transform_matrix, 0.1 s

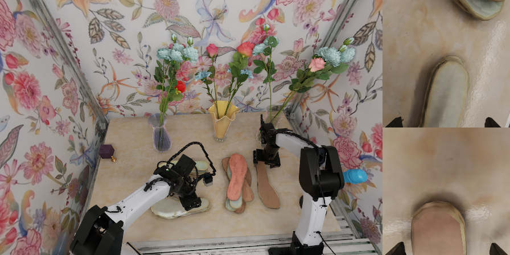R 387 -286 22, 1 -1 -100, -22 -98 1, 74. L 214 66 101, 3 -42 -91, -94 -32 12, 72. Camera -80 79 883, 65 -2 -76, -5 -100 -2
right matrix: 0.975 -0.220 0.011 0.387 -0.220 -0.975 -0.011 -0.286 0.013 0.008 -1.000 0.022; gripper: 0.074
left matrix: 0.341 -0.940 0.029 0.214 -0.850 -0.321 -0.418 0.066 0.402 0.118 -0.908 0.101; gripper: 0.072

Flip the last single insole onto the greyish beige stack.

right matrix: 0.979 -0.205 0.001 0.383 -0.205 -0.979 0.000 -0.282 0.001 0.000 -1.000 0.017; gripper: 0.075
left matrix: 0.669 -0.742 0.044 0.231 -0.540 -0.527 -0.656 0.060 0.510 0.415 -0.754 0.141; gripper: 0.073
